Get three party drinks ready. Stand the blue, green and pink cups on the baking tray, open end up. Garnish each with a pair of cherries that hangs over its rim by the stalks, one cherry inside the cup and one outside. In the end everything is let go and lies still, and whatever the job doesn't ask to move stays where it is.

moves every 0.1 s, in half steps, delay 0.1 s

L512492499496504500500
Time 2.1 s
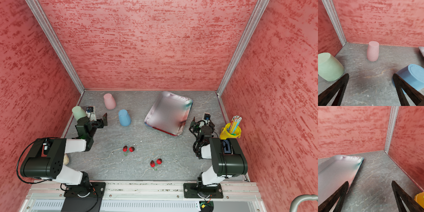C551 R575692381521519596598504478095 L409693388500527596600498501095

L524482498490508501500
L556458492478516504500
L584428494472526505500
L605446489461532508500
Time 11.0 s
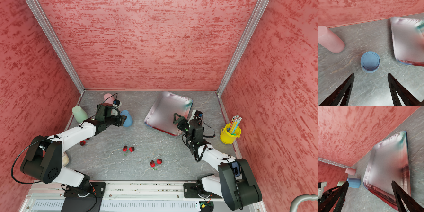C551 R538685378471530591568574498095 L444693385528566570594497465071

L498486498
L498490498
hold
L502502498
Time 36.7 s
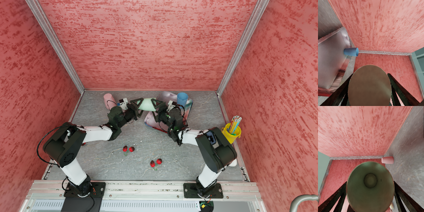C551 R495671390435502576500600498093 L482668391565499576499400500069

R493504511
R495504509
R495504509
R497504508
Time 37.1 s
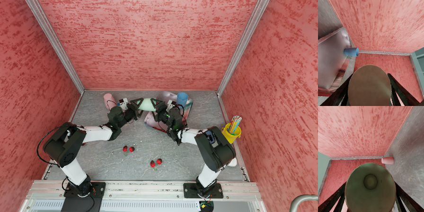C551 R495671391435502576500600497093 L482668391565499576499400500069

R497504506
R498504504
R498504502
hold
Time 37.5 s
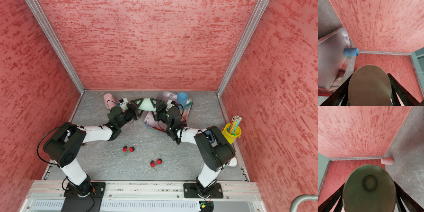C551 R494671391436503576500600496093 L482668391565499576499400500069

hold
hold
R500498500502500500474
R500498500502500500474
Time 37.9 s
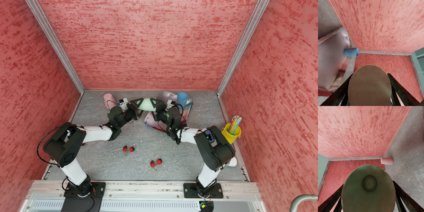C551 R494672392436503577501600496088 L482668391565499576499400500069

R500498500502500500486
R500500500500498500489
R500500500500498500489
R500500500502498500489
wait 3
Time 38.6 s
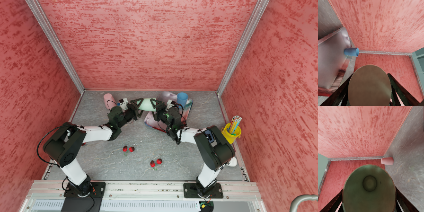C551 R494671392436503577500600496080 L482668391565499576499400500069

hold
L500500500500500498526
L500500500500500498526
L500500500500500498517
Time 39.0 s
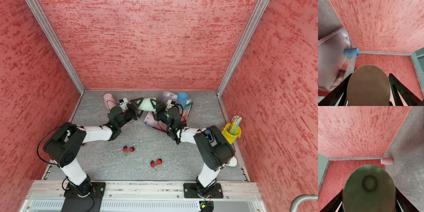C551 R494672392435503576501600497080 L482668391565499576499400499085

R500492498
R502492498
R502492498 L500504500
R502492498 L500506500
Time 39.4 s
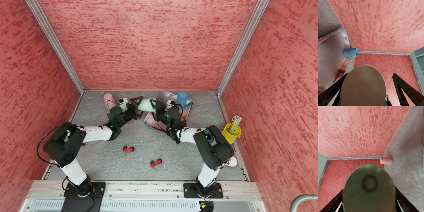C551 R494673392435504576502600497080 L482667391565498576498400499093

R502492498 L500506500
R510492499 L491500491
R516492498498502504490 L482496482502498502500
R536494498500500502490 L457498454
R554494501500500500490 L435502430
R558508514508494477490 L406512443502500520500
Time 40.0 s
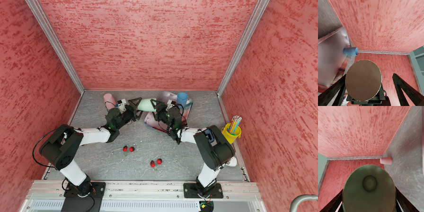C551 R496673392435504576502600496080 L479667387565498576498400499093

R547520525516486456490 L389518471502500538500
R525536532520480438490 L393536515500502560500
R510540537523476429490 L409568535493504575500
R500550540522474423490 L425592550486508584500
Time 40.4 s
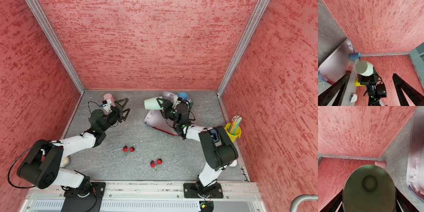C551 R505673397434510574519598504080 L459663385560502580512401493093

R500568540518474420490 L429592555487510586500
R506578540516474418490 L425594556485510588500
R510578539516476418490 L421596554485508588500
R512578537516476418490 L417594553485508588500
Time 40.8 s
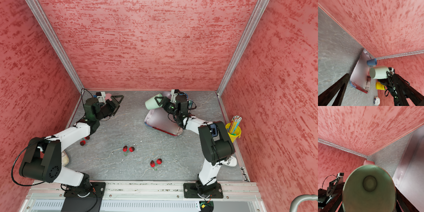C551 R506677406432525569551583520079 L446669396554525581549413495093

R514578537518476418490 L413592553485506588500
R516578537518476416490 L407590554487504588500
R520580538518478416490 L401586554487504590500
R524580536518480416490 L397584555487502590500
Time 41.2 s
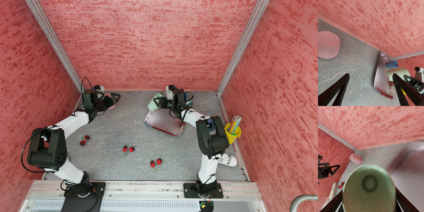C551 R506683413436541565574556537079 L434677407540545580578438495093

R525580534518482416490 L395578557487502588500
R522580522516482420490 L401574552488500584500
R521578514514484424490 L404568548488500578500
R514566503510486441490 L425558532488500561500
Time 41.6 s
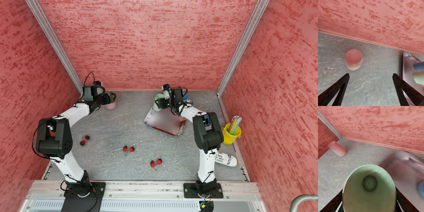C551 R509690419448555566585521549079 L420684418520557580596473496093

R508552499507490453490 L440548520489500547500
R508534501503494470490 L460536506489500531500
R508524503500498482490 L474530501490500519500
R506518503499500488490 L482528498489500511500
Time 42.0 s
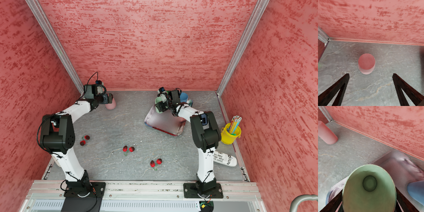C551 R510695419456561565584502555079 L413687422507560579600493496093

R504518502497502492490 L486528497489500509500
R504518502495502494490 L486528497491498507500
R502518500495502494490 L488530497490498505500
R502516500496500496490 L489528495490498503500
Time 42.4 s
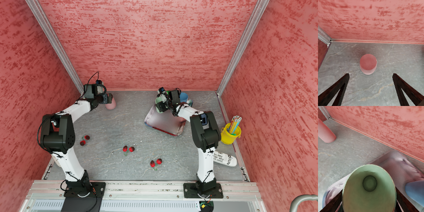C551 R510695419458562566584499555079 L412688422506561579600496496093

R500510498 L492518497492500503500
L498506498
hold
L502496500
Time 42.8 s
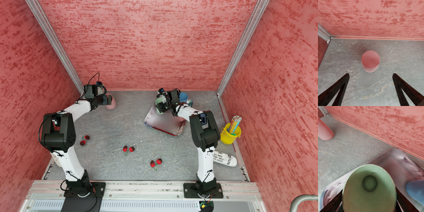C551 R510697419459564565584499555079 L411691422504565576600498496093

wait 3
R500512500 L502516520
R500526500 L500534538
R500536500 L500558556
R502544500 L500572564
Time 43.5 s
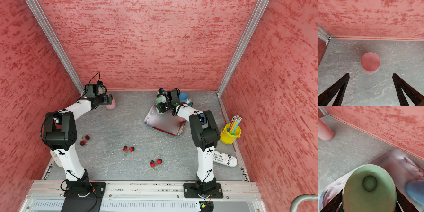C551 R510698420458564565584499555079 L411694425504565576600498496094

R502540496 L500562558
R502532496 L502544556508500499500
R502520496 L500518544510500499500
R502514496 L502504536510500499500
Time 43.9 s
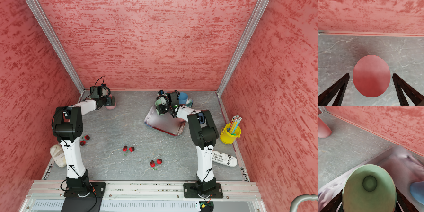C551 R510702420459564565584499555079 L411707432504568574600498496094

R503514494 L500494524510500499500
R503516494 L500494516508500499500
R503516492 L501496510
R503516494 L501498510
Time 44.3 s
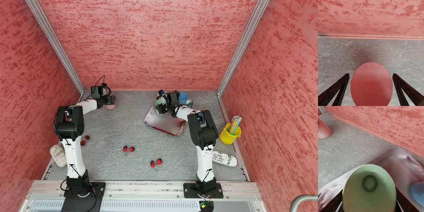C551 R510702420458563565584499555079 L411707435504566575600498496094

R503514494 L501500508
R502506498 L501500508
R502506498 L501500508
R502504498 L500502504
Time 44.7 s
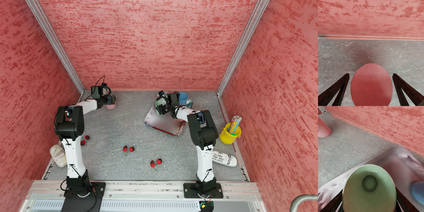C551 R510703420458563565584499555079 L411707435504565576600498496094

R502506498
R502506496
R502504496
R502504496
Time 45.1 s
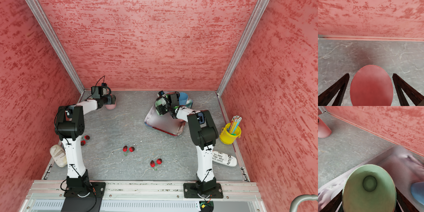C551 R510703420458563566584499555079 L411707436504564577600498496094

R502506496
R502504498498500498516 L500502498498500498463
R502504496498500498516 L500502498498500500463
R502504498498500498512 L500502498500500500481
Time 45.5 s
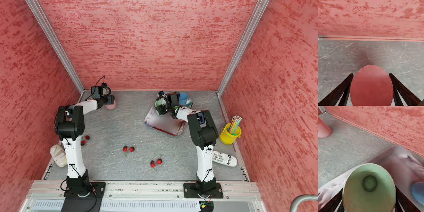C551 R510703419458563566584499555088 L411706436505564577600498496072

L498502498498498500489
L498500498498498500489
L498502498498498500489
hold
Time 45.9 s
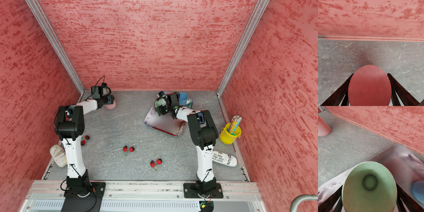C551 R510704419459564565584499555094 L411707436505564577600497496069

R498496502
R502480498
R505466493504500502500
R516434476 L500478500500502498490
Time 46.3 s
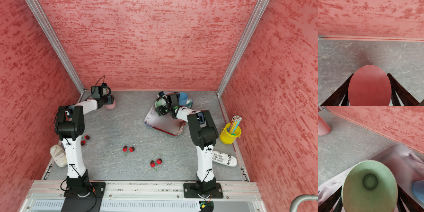C551 R511705418459565564584499555094 L411706436505564577600497496069

R526400461506500503500 L502456504502504496490
R528368443504504516500 L518416494502504484490
R527356433501506526500 L533376487505502471490
R517386430489512547500 L570368461507504449490
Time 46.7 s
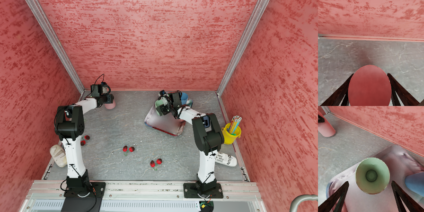C551 R513693412458564565584499555094 L411705435505567574600495497069

R505424427478518564500 L603364441509504433490
R491456431470520577500 L629382427510504421490
R481464436470520585500 L646416417506506415490
R476448446475522589500 L654436416503508413490
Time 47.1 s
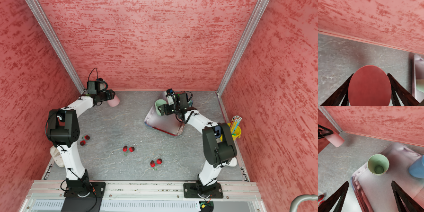C551 R515684403450559564586521547094 L419690429518562576596472500069

R475428454481524592500 L649432421505506411490
R474416458485526594500 L643416425509504411490
R474412458487526594500 L642398429515502408490
R474414458487524594500 L640390432517502408490
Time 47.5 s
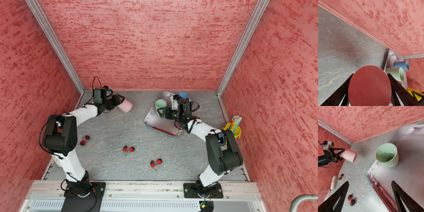C551 R514685392438546564573563525094 L442689414542554573575435505069

R472412457487524594500 L638388430517502408490
R474412456488524596500 L634390428517500406490
R477410456488524596500 L629386427517500406490
R486410463491526589500 L616386430517498410490
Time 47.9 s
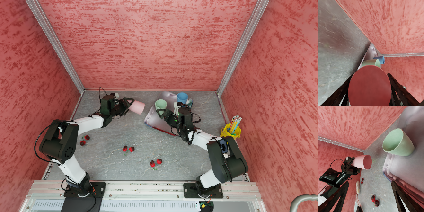C551 R509683383432529567544589507094 L464683402559535573544411507069

R493412469492528585500 L600384438518496416490
R500416480497524569500 L570390455519494430490
R505426487501520554500 L543404468518494444490
R512434497506514538500 L516428482516496462490
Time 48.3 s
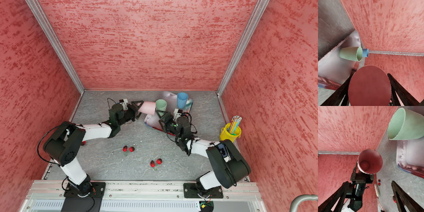C551 R505679376433513573514599494094 L481675393566513574512401506069

R512446499509510525500 L501452490512496477490
R510456499508506517500 L499468490511498485490
R508462497509504513500 L501478488509502491490
R508466495509504511500 L501482486509502493490
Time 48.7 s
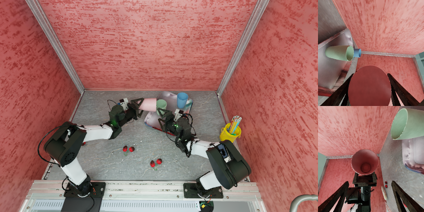C551 R505676377435508576504600493094 L482670393564504577502400504069

R508468495509504509500 L503486486508504495490
R506472495507502507500 L503486488508504495490
R502480498504500504500 L503482492506502495490
R500492498 L503484494506502497490
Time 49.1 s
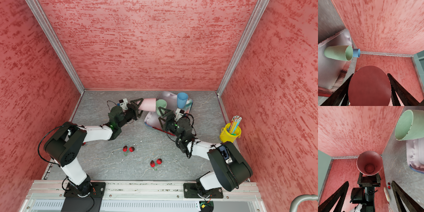C551 R506673376436503577500600496094 L481669392564501577500400502069

L503490494
L502494496
L502496496
L500496498
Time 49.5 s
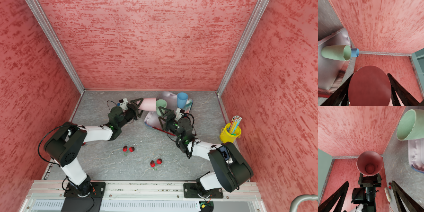C551 R506672376436502577499600497094 L482668392564499577499400500069

L500496498
L500496498
L500496498
L500496498
L500496498
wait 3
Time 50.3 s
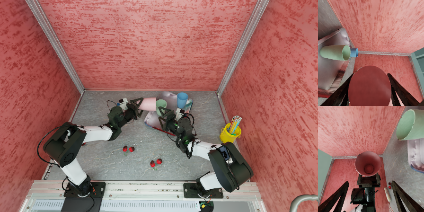C551 R506672376436503577500600496094 L482668391564499576499400499069

hold
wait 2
R482490524
R468484543
R466484544
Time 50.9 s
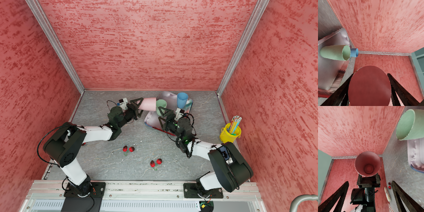C551 R505671377436502577500600496094 L482668391564499576499400499069

R466496544
R472510541498500496500
R472514545
R481512534
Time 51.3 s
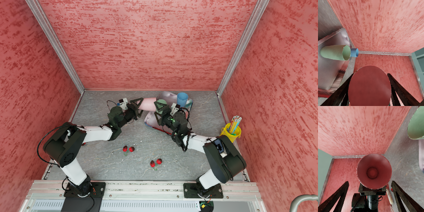C551 R499669384434501575499600497094 L482668391564499576499400499069

R482510526
R482510524
R483510528
R485508528
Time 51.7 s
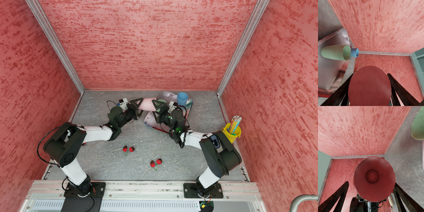C551 R496669387434502575500600497094 L482668391564499577499400500069

R488508525
R488508525
R486506525
R490506523
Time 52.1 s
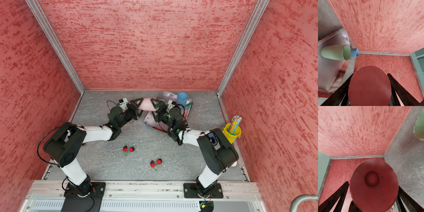C551 R494669389434503575500600496094 L482668391564499577499400500069

R494506519
R497506514
R497506512
R497506512
R497506512
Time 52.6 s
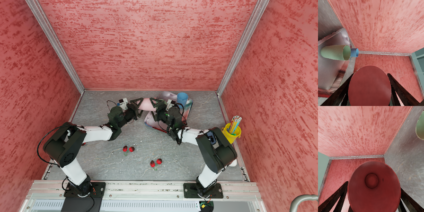C551 R494670390434503575500600496094 L482668391564499576499400500069

R499506510
R501504506
hold
hold
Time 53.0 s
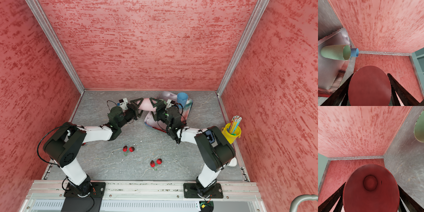C551 R493671391435504576501600496094 L482668391565499576499400500069

R500496500
R500494500
hold
hold
R500498500500500500474
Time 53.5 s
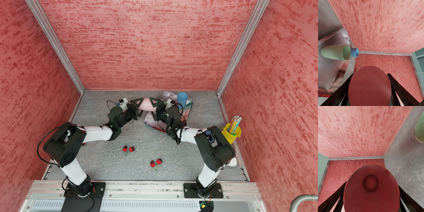C551 R493671392435503576501600496094 L482668391565499576499400500069

R500500500500500500474
R500498500500500500486
R500496500502500502489 L500504502
R500496500502500502489 L500504502
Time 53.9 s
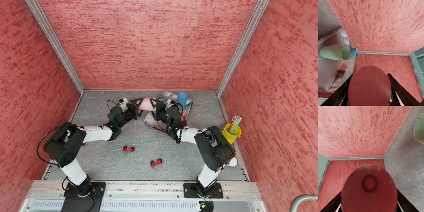C551 R493671392435504576501600496079 L482667391565498576499400499069

R500496500502500502489 L500504502
L500504502
hold
L500504502
L500504500
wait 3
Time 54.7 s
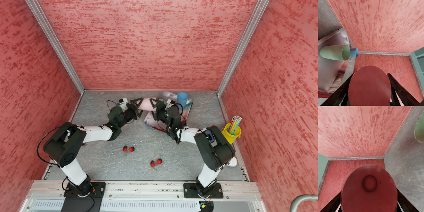C551 R493671392435503576501600496079 L482667391564498576499400499069

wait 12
L500502500498500500527
L500502500498500500527
L500500500500500500518
R500512498494500497490 L500494500
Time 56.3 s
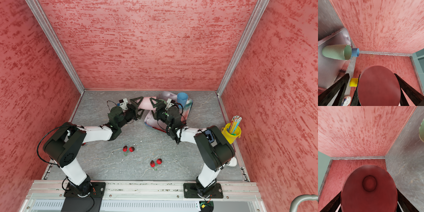C551 R493669392435500576499600499079 L482669391564500576499400501093

R500512498494500497490 L500494502
R500512498494500497490 L500494502
R500512498496500496490 L500494500
R500512498496500496490 L500494500
R506512499 L491488491506500497500
R512512499 L482482482508498497500
R532510499 L455482452506498497500
R550506497500498496490 L430478427508498497500
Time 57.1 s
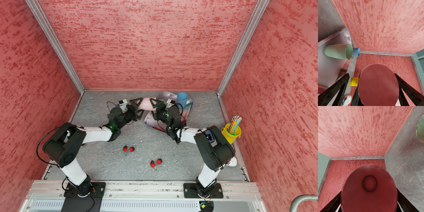C551 R493670392435502576500600498079 L481670390565501576500400502094

R566514497506492475490 L401484419496500500500
R570522495514486456490 L382496429484500504500
R557534488518478438490 L368526451461500512500
R542550482519474428490 L367564461440506520500
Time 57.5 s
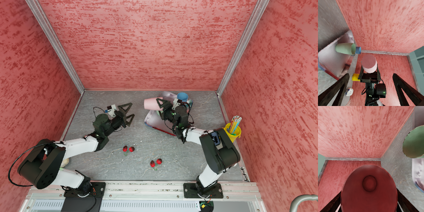C551 R505672393436507577512599501079 L464666377563503578500400503094

R534560478516470424490 L370598463420510524500
R532562479518470422490 L375618458410514527500
R534554482520470422490 L380610450408518525500
R537542486522472421490 L383602439410520523500
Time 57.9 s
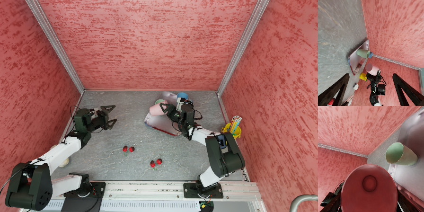C551 R514680392434525571545588510079 L439674376558533574510407534094

R537536490524472421490 L381602434410520521500
R541536490524472421490 L382604425407520519500
R543542490522472421490 L383598419409518517500
R545544491522474421490 L383588417411518517500
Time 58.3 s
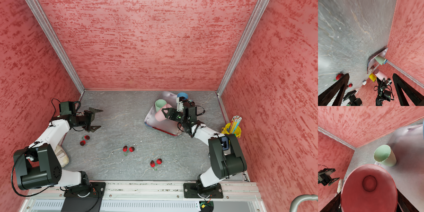C551 R520685391439542567572564526079 L416686374553567553520430569094

R546544495522476421490 L379582416413516519500
R546542497524476421490 L373576416412516521500
R538540500523478425490 L379568418416514521500
R530540503521480430490 L388560421419512518500
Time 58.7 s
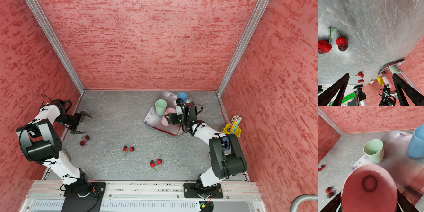C551 R525692390449557565586530541079 L395698371546586522528463588094

R519532504516486444490 L420542424433510513500
R511528505512488459490 L445526431446508507500
R508524503505494473490 L474508440462506504500
R508522501500496484490 L489500453472504499500
